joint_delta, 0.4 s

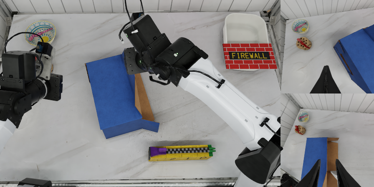R joints 44 108 111 -56 8 28, 368 19 246, 53 33 -79, 29 -94 -19, 39. L joints -7 68 61 -43 2 2, 324 257 199, 62 -12 -77, -18 -98 1, 0. Camera -7 6 846, 40 0 -91, -1 -100 0

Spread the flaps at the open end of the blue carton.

R497500461550487512501
